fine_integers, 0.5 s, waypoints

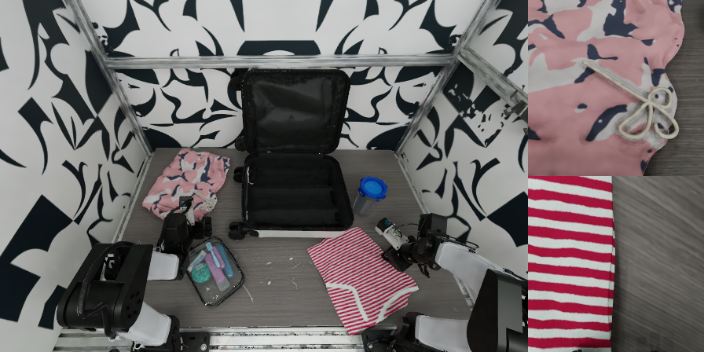R 245 -355 22, 35 11 -93, 50 -86 9, 37. L 370 298 60, 88 0 -47, -1 -100 -3, 94. Camera -50 65 800, 63 -1 -78, -1 -100 1
24483,-35472,2170,-29621,-8324,-5847,3657,36972,29768,5974,-26805,432,-16034,9380

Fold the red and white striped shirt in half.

24704,-35501,2026,-29624,-8322,-5863,3572,36978,29768,5983,-26802,433,-16038,9380
